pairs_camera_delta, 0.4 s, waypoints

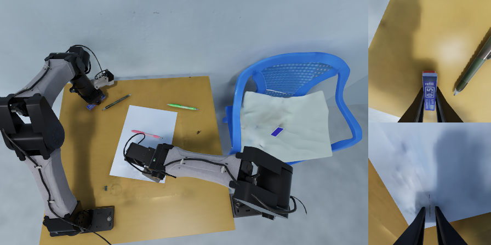R -106 164 700, -21 26 94, 46 -82 34, 20. L -373 -92 787, -5 37 93, 76 62 -20, 20. Camera 729, 5 -36 -93

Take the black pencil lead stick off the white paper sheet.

R: grip=-10 | L: position x=+0 y=+0 z=+0 grip=-2
